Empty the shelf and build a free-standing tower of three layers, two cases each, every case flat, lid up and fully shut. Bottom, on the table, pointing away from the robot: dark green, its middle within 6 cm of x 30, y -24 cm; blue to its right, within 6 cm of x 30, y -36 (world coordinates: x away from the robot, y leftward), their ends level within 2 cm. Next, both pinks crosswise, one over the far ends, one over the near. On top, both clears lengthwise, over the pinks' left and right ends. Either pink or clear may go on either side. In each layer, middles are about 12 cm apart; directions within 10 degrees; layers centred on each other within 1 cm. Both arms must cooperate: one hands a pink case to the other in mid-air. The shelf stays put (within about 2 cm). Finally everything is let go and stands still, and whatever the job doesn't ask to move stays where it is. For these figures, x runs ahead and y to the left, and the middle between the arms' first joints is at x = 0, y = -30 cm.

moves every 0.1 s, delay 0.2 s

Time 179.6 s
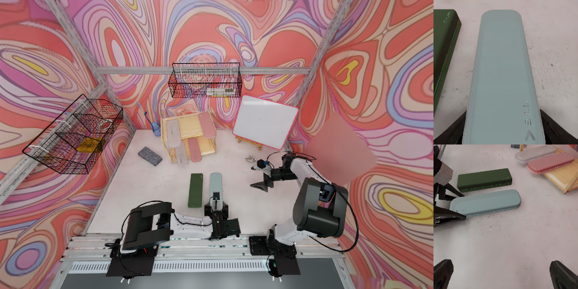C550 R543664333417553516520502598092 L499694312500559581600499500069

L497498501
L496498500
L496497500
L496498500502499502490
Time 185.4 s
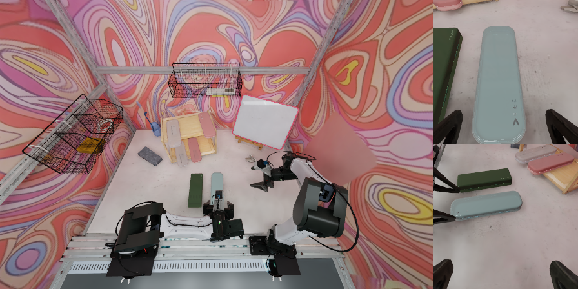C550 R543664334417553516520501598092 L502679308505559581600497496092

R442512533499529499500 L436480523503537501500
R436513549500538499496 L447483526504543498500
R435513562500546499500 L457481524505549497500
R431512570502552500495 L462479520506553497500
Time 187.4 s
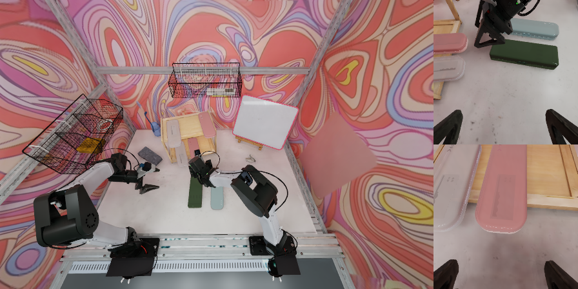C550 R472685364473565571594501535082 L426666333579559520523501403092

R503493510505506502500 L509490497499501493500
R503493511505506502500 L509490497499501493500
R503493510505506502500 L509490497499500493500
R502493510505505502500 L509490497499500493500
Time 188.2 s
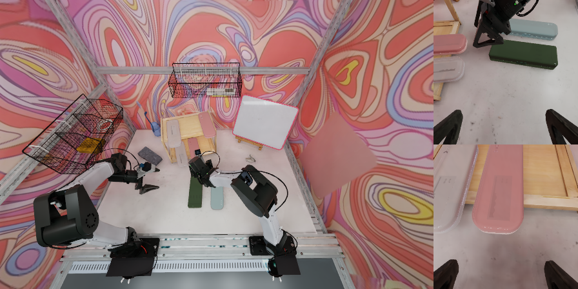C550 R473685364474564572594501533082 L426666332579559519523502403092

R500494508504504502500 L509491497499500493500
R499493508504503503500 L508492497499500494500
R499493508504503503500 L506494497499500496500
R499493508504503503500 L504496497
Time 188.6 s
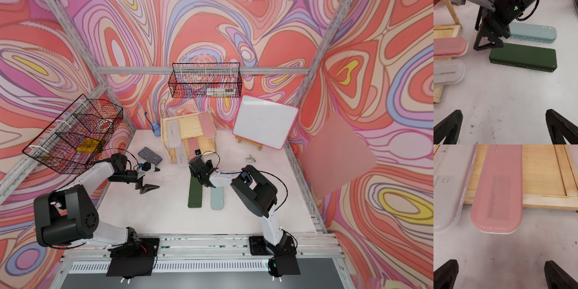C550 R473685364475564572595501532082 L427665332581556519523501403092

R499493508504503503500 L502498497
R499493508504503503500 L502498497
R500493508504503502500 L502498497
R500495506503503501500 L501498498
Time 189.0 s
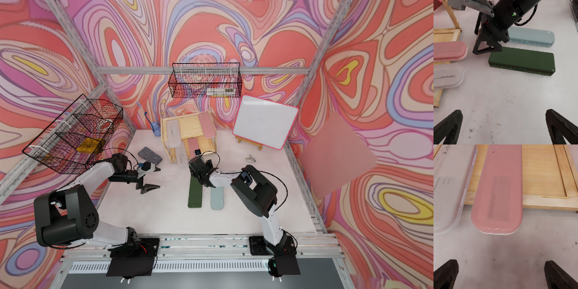C550 R473685365474563573595501532082 L428664332582554519522501403092

R501497504502502501500 L501498498
R501498503 L501499498
R501500502 L501499498
R502500501 L501499498
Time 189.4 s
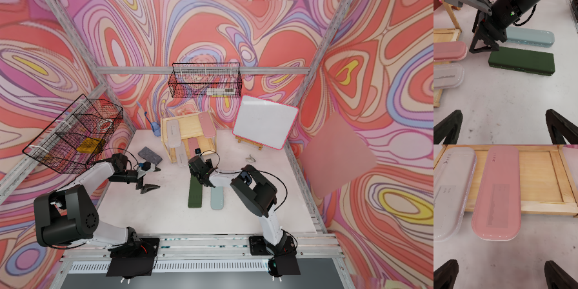C550 R473683366475561575595502530082 L428664332582554519522501403092

R502501501 L501498498
R496507509501502500500 L501499498
R490514516501503499500 L501499498
R486517524501504499500 L501499498
R487516526501504499500 L501499498
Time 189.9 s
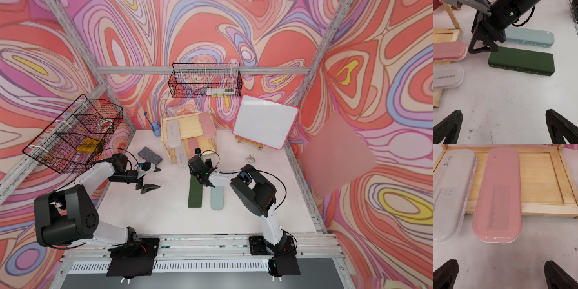C550 R471685368475561576595502530082 L428664332582554519522501403092

R491510526501503500500 L501499498
R495507525 L501499498
R500506524
R502507524498502498500
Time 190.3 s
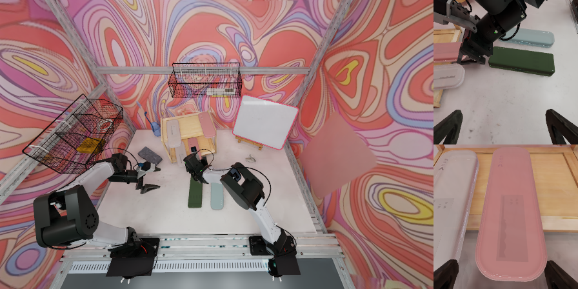C550 R465689375476559577596503528082 L428664332582554520522501403092

R503508515498501497500
R504508506497500497500
R505508500497499497500
R505508499497499497500
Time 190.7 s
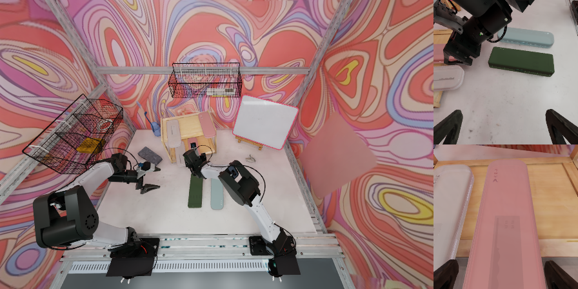C550 R463689382477558578597504525082 L428663332582554519523501403092

R504507499498499497500
R504506500498499498500
R504506500498499498500
R504506500498499498500
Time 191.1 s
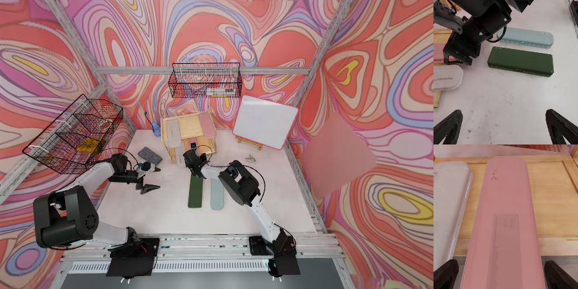C550 R464689382478559578597503525082 L428664332582554519523500403092

R504506500498499498500
R504506500498499498500
R504506500498499498500
R504506500498499498500
R503505500
R502503500
R501503499
R501502499
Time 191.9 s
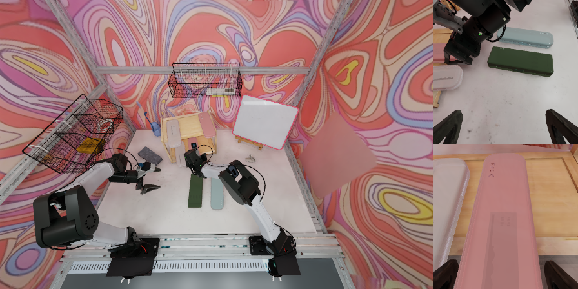C550 R465690382478560577597503526082 L428664332582554519523500403092

hold
hold
hold
hold
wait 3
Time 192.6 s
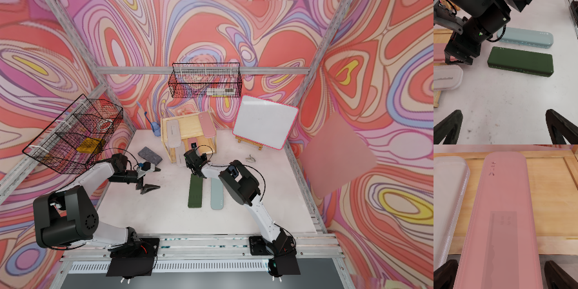C550 R464690382478560577597502526082 L428664332582554519523500403092

hold
hold
R501501500500500499460
R501501500500500499460
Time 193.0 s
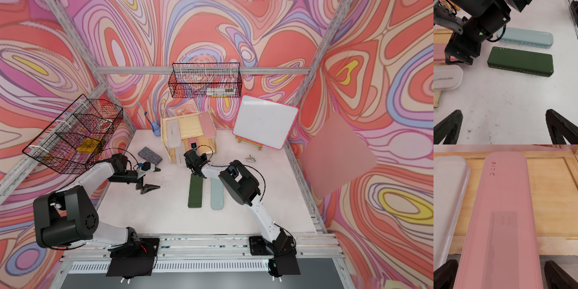C550 R464690382478560577596502526082 L428664332582554519523500403092

R501502499500500500460
R500501499500500500460
R500501499500500500460
R500501499
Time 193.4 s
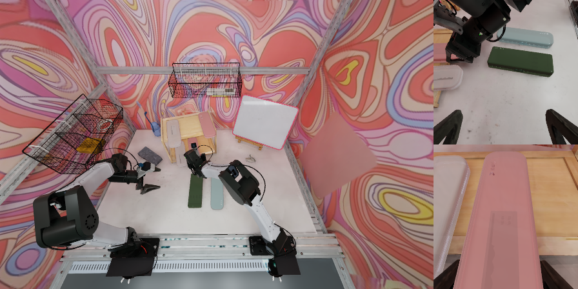C550 R465690382478560577596502526069 L428664332582554519523500403092

hold
R502491494
R504480488
R509470471
R513460455
R515454439
R512450430503500503490
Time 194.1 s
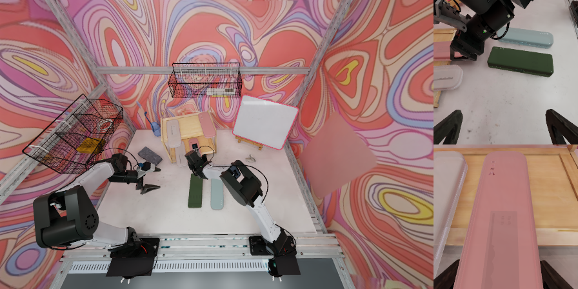C550 R469689376480563575596499527069 L428664332582554519523500403092

R517454434504491505490
R524460442504482505490
R525468456504473506490
R519471468505465507490
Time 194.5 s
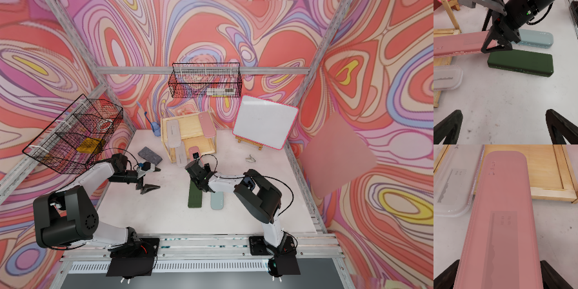C550 R476681351474565571593498536069 L428664332582554519523500403092

R513472475505460507490
R510472473505456507490
R508472469506453507490 L510502496500503501500
R508473465506451507490 L520504491499506502500
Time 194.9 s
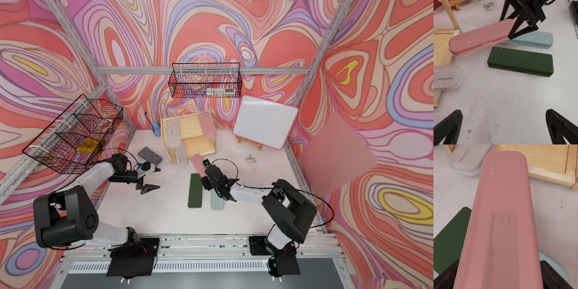C550 R489679342453567557578501563069 L428664332582554519523500403092

R509477461505450506490 L529506487500509503500
R512481456504449505490 L531507488501509505500
R513485453503450504490 L530509490501509506500
R515486451502452504490 L529510492501509507500
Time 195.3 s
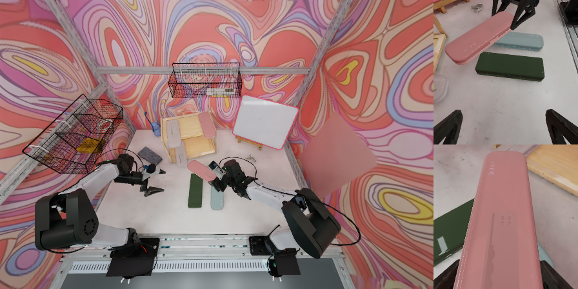C550 R496675336432564535547502588069 L438664326584554510513498401092

R509483458502459505490 L525511495502507507495
R505481466502466507490 L522512496502506507495
R499484474501477506490 L511509501503502506500
R498489481500485505490 L503507506503500506500
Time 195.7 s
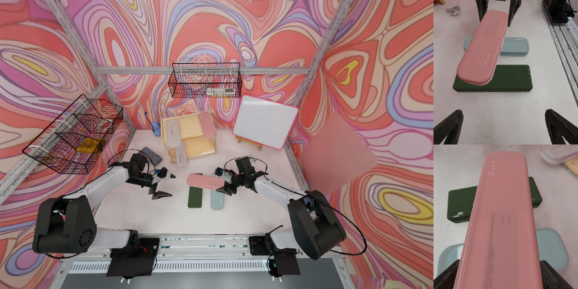C550 R502673327423564508512502599069 L449666321582557499500498400088

R496490486499491505490 L497506509503498505500
R495489492499494505490 L496505508503498504500
R495489495499496505490 L495504508503498504500
R496489496499497504490 L496504507503498504500
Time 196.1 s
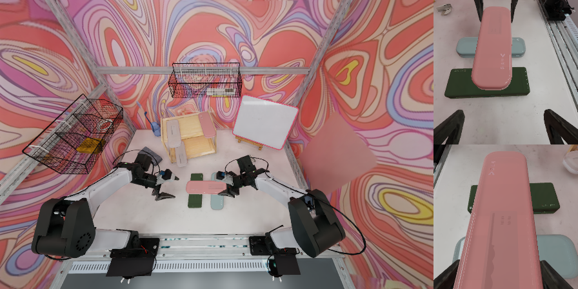C550 R502674323422563500502502600069 L451666321582558498499498400088

R496488497499498504490 L496504507503499504500
R496488497499498504490 L496504507503499503500
R495488497499498504490 L496505507503499503500
R496488497499498504490 L496505507503499503500
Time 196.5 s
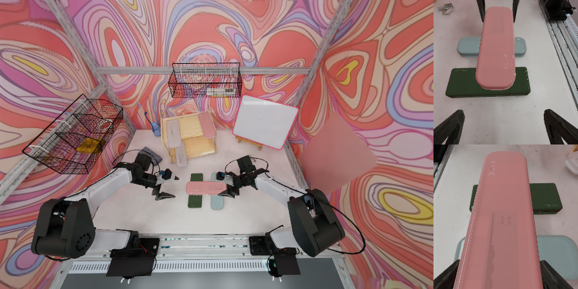C550 R502674323422563499501502600069 L450666321581558498500498400088

R496488497499498504490 L496505507503499503500
R496488497499498504490 L496505506503499503500
R495487498500498504490 L496505506503499503500
R495487498500498504490 L497504506503499503500
R496488498500498504490 L497504507503499503500
R496489498500498504490 L497504507503499503500
R496490498500498504490 L496504507503499503500
R496490498500498503490 L496504507503499503500
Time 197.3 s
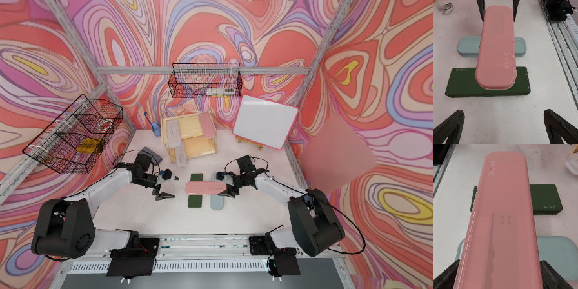C550 R502673322422563499500502600069 L450667321581558498500498400088

R497490499500499503490 L496504507503499503500
R497490499500499503490 L496504506503499503500
R497490499500499503490 L497504506503500503500
R497491498500499503490 L497503506503500503500
R497490499500499503490 L497503506502500503500
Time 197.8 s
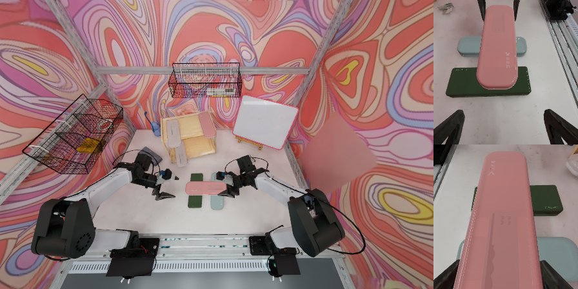C550 R502673322422562499500502600069 L450667321581558499500498400088

R497490499500499503490 L497503505502499503500
R497490498500499503490 L497503505502499503500
R497490499500499503490 L497503505502500502500
R497491499500499503490 L497502505502500502500
R497491499500499503490 L498502505502500502500
R497490499500499503490 L498502505502500502500
R497490499500499503490 L497502505502499502500
R497491499500499503490 L497502505502500502500
R497491499500499503490 L498502505502500502500
R497490499500499503490 L498502505502500502500
R497490499500499503490 L497502505502499502500
R497490499500499503490 L497502505502500502500
R497491498500499503490 L509507506502500502500
R497490499500499503490 L520511507502501502500
R497491499500499503490 L530514508
R497491499 L534515510
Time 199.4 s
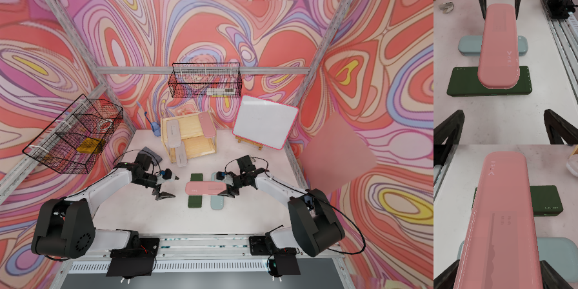C550 R502673322422562498500503600069 L453668321581559498499498400088

R497492499 L531513513502498502500
R498492499 L528512514502496502500
R498492499 L525510515502496502500
R498492499501499502460 L523509514502495501500
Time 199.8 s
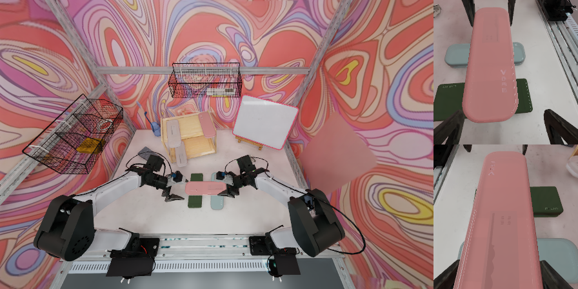C550 R502673322421562498500503600067 L464670320580559494495498400088

R497492500501499502460 L515507513502496501500
R497492500501499502460 L507506512502496501500
R498492500 L502505512503496502500
R498493499 L501505510502497502500
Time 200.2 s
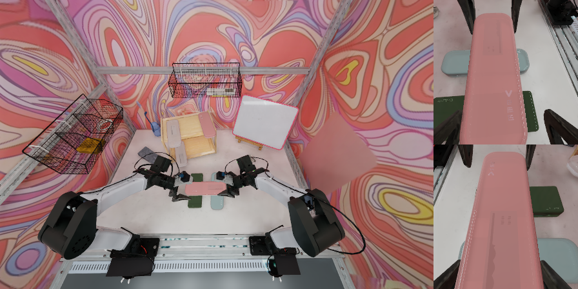C550 R501673322421562498500503600067 L469671320581559495496497400088

R498493499 L500505509502498502500
R498493499 L500505508502498502500
R498493499 L500505508503498502500
R498493499 L500505508502499502500
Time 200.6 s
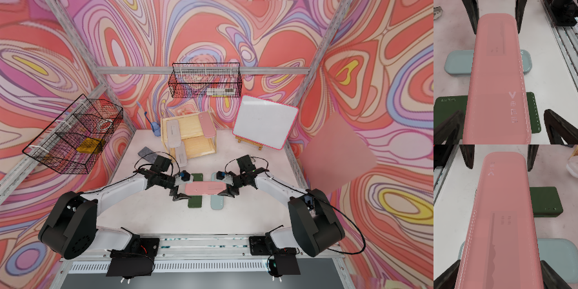C550 R501672322421562498500503600067 L469671321581559497498497400088

R498493499 L500505508503499501500
R498493499 L500505508503499501500
R498494499 L500505508503499501500
R499496499 L500505508503499501500
R499498500 L500505507502499501500
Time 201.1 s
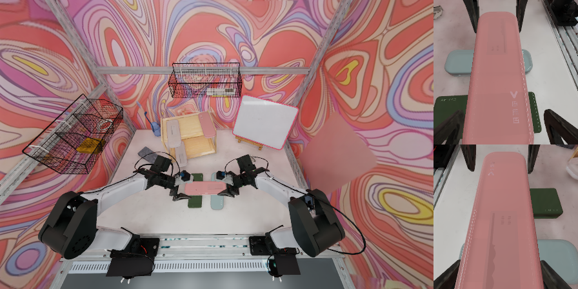C550 R501671322421561498499503600067 L469672321580559497498497400088

L500505507
L500504506
L500503506
L500503506
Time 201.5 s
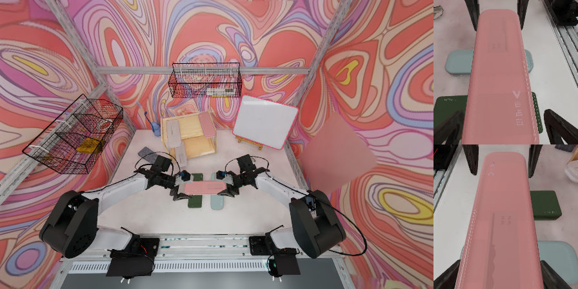C550 R501671322420560498499502600067 L469672322581559497498497400088

L500503505
L500503505
L500503505
L500503506
L500503506
L500503505
L500502504
L500502504
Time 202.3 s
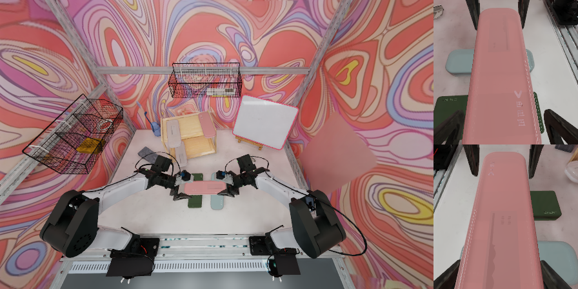C550 R501671322420560498499502600067 L469672322580559497498498400088

L500502504502499501460
L500502504502499501460
L499502504501499501460
L499502503501499501460
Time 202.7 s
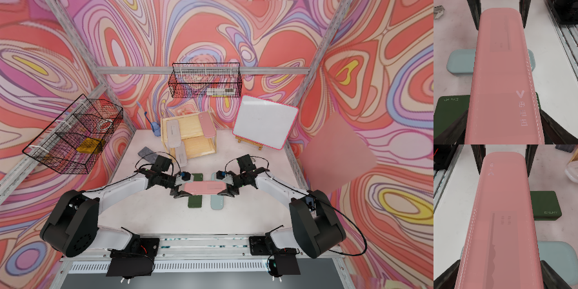C550 R501671322420560498499502600067 L469672322580559498498498400069

L500502503501499501460
L500502503501499501460
L499502503
L499502503
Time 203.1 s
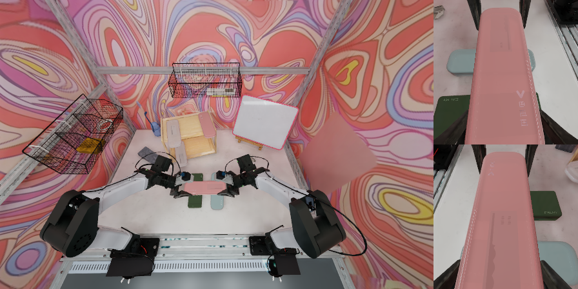C550 R501671322420560498499502600067 L469672322580559498498498400069

L499502503
L499502503
R500500500500500500527 L500502503
R500500500500500500527 L500502503
R500500500500500500523 L500501503
L500500502
L501499502
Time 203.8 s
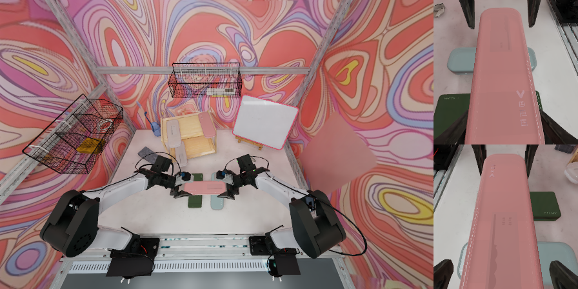C550 R501670322420560498499502600092 L469673323580561499499499400069

L501498501
L501498501
L501498501
R507489499 L501498501
R512477499 L501498501
R513461511500509500500 L501505493500500501490
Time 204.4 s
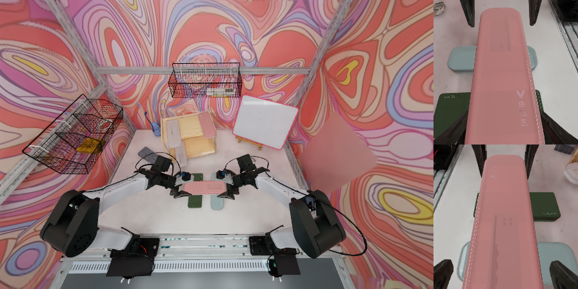C550 R501670322420560498499502600092 L469673323579561499499499400069

R512452520499517501500 L501512484500499502490
R503459530497528500500 L501518478499499503490
R497470541494537499500 L501517480501498502490
R492478550494543499500 L502514491503497501490
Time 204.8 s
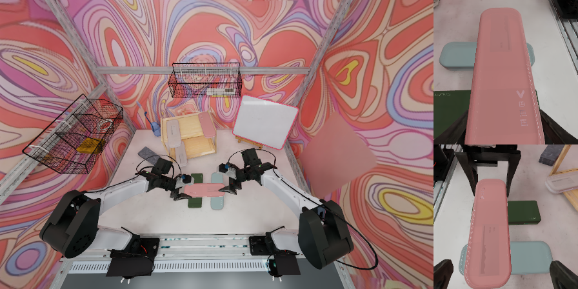C550 R503655328419558509510498600092 L469678317578563496499495400069

R489477557495546499500 L502513497504497500490
R490472563498549500500 L503511502504498499490
R491470567500551501500 L503511504504499499490
R494473567500552501500 L503507505503500499490
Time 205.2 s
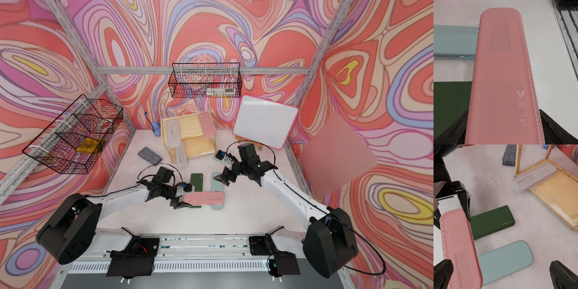C550 R499648340428561534544502590092 L468684313576565498501495400069

R496475566500553501500 L503504504
R499475564500552502500 L503500503
R501477559500551501500 L502499503
R507484547500543500500 L502499502
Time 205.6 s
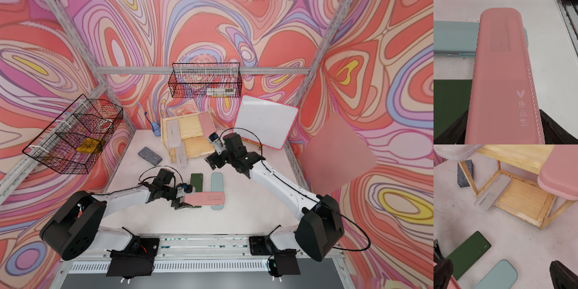C550 R492639358448561561577503563092 L469686314577564499502497400069

R510491535500535499500 L501500501
R514500520500525498500
R513503511500517498500
R509504506500511498500
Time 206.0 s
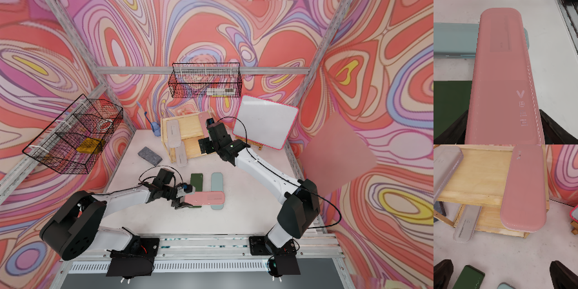C550 R491633369468560573592504538092 L469686314577564499502497400069

R506503505501508499500
R503502505502506499500
R502501505502505499500
R502502505502505499500
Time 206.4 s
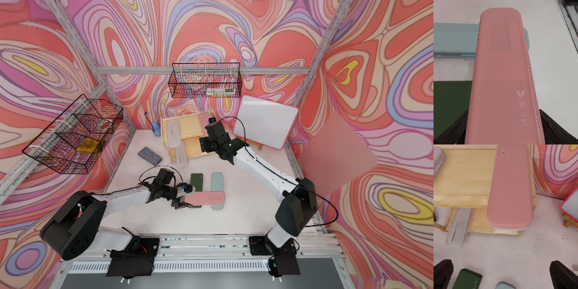C550 R493634369474562574595503530092 L469686314577564499502497400069

R502501505502504499500
R502502505502504499500
R502501505502504499500
R502502505502504499500
R502502505502504499500
R502502505502504499500
R502502505502504499500
R502502505502504499500
R501502505502504499500
R500502504502503500500
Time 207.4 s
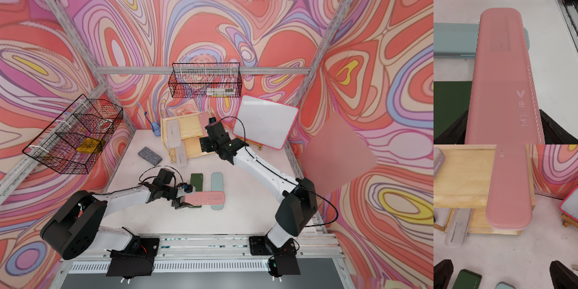C550 R493634370475561575596503529092 L469686314577564499502497400069

R499501503
R500500502
hold
hold
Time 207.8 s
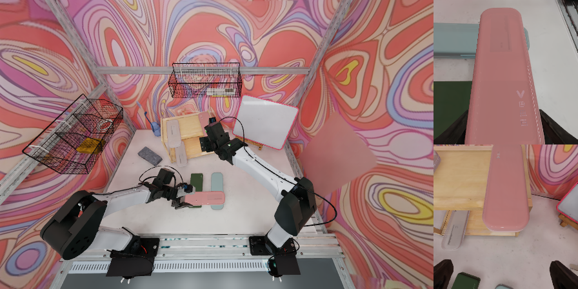C550 R493634371477560576596502527092 L469686314577564499502497400069

hold
hold
R500502501
R500503500
R500502500
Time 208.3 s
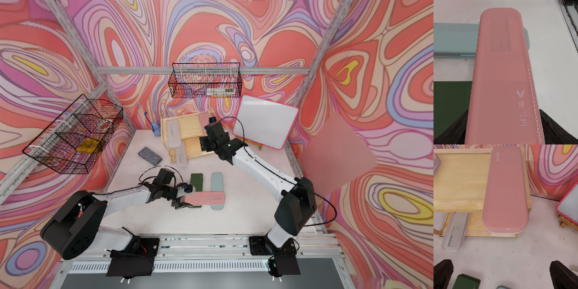C550 R493633371477560577596502527092 L469686314577564499502497400069

R500503500
R498509508 L501499500500500500525
R497516517 L501499500500500500525
R495520526499500498500 L500499500500500500522
